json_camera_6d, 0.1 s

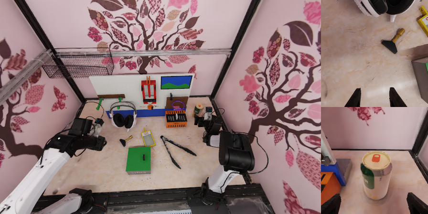R 291 55 889, -7 -55 83, 100 -5 6, 91. L -320 187 690, 9 24 97, 98 16 -13, 38. Camera 817, 1 -66 -75
{"right": {"position": [0.291, 0.055, 0.889], "rotation": [-0.005, -0.832, -0.555, 0.997, -0.045, 0.059], "gripper": 0.091}, "left": {"position": [-0.320, 0.187, 0.690], "rotation": [0.190, -0.957, 0.219, 0.978, 0.165, -0.129], "gripper": 0.038}}

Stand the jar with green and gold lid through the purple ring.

{"right": {"position": [0.291, 0.052, 0.894], "rotation": [-0.004, -0.832, -0.555, 0.997, -0.044, 0.058], "gripper": 0.092}, "left": {"position": [-0.320, 0.187, 0.690], "rotation": [0.190, -0.957, 0.219, 0.978, 0.165, -0.129], "gripper": 0.039}}
